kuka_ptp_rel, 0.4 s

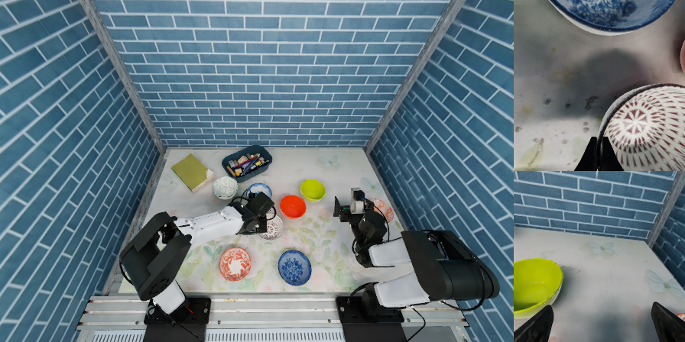R joints 1 89 9 69 4 -9, 356 -313 119, 98 -6 -19, -3 -98 17, 93. L joints -45 98 59 -30 -6 -45, 270 55 55, 31 -17 -93, -1 -98 18, 6. Camera -55 63 796, 63 -1 -77, -1 -100 1

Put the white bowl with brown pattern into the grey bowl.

L: PTP_REL {A1 1.98, A2 -4.59, A3 9.48, A4 -14.36, A5 0.91, A6 2.00}
L: GRIP(0.0)
